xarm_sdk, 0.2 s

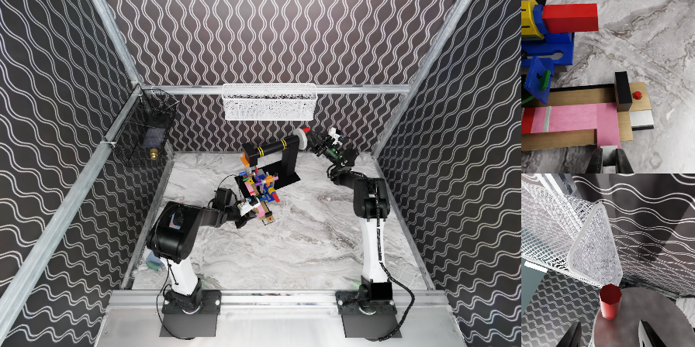R 621 -166 246, 60 72 35, 34 16 -93, 44. L 332 96 41, 29 -75 -60, -94 -35 0, 11. Camera -125 62 900, 63 0 -78, 0 -100 0
right.set_servo_cartesian([621.2, -166.2, 246.5, -69.3, -8.5, -43.1])
right.set_gripper_position(404)
left.set_servo_cartesian([331.9, 96.5, 41.4, -179.6, -53.1, -69.6])
left.set_gripper_position(101)

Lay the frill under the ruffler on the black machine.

right.set_servo_cartesian([621.2, -166.2, 246.6, -69.2, -8.5, -43.1])
right.set_gripper_position(399)
left.set_servo_cartesian([335.8, 95.3, 40.5, -178.6, -52.8, -68.9])
left.set_gripper_position(0)
